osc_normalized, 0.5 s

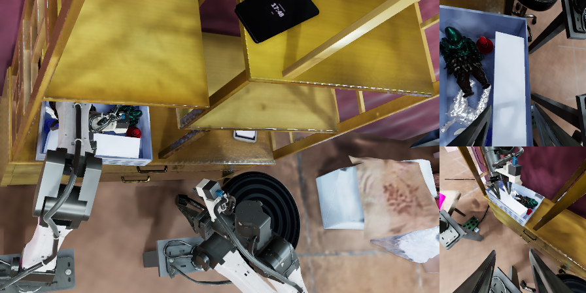R 132 -117 209, 61 48 -63, 62 -78 0, 50. L 308 77 86, -24 -49 -84, -97 9 23, 63. Camera 4 344 1217, 22 -47 -85, -11 -88 46

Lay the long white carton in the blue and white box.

[0.000, 0.000, 0.000, 0.000, 0.000, 0.000, -0.10, -0.638, 0.177, 0.302, 0.097, -0.268, 0.068, -0.37]
